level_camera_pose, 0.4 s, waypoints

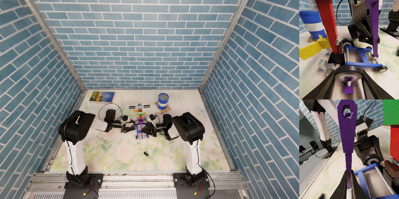R -40 728 329, -99 6 -14, -11 40 91, 9. L -111 772 387, 96 26 4, 4 0 -100, 55. Camera 801, 1 77 64, 100 -1 0
R490682332401506486489540591009 L472693347596526504504500400055

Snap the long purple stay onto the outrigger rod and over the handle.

R490683335401506489492539592000 L472693347596526504504501400015
